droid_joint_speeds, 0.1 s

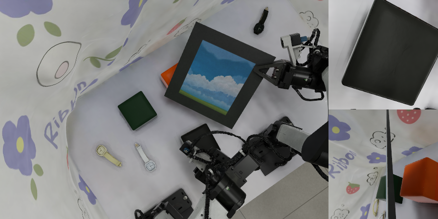R joints -52 78 49 -89 -80 -57, 228 -255 216, 73 67 -15, 22 -45 -87, 3. L joints -79 73 59 -67 -16 -98, 88 8 133, 29 -10 -95, 31 -93 19, 45. Camera 210 83 977, 9 -6 -99, -56 -83 0

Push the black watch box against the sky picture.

[0.51, 0.07, 0.33, -0.08, -0.03, -0.53, 1.00, -0.82, 0.32, -0.32, 0.41, -0.12, 0.10, 0.53]
